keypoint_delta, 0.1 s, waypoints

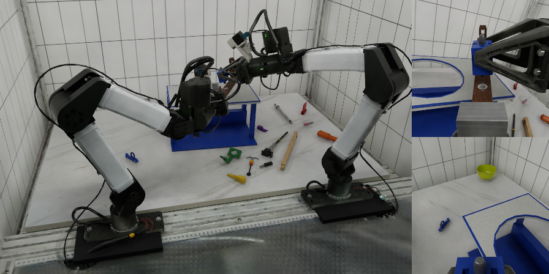R 55 392 1105, -92 28 28, 30 0 96, 32. L 32 424 1010, 30 3 95, 92 -26 -28, 24. Camera 685, 0 49 87, 100 0 0

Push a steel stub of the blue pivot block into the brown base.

R501498499509497531490497470 L502497501479502506523490492
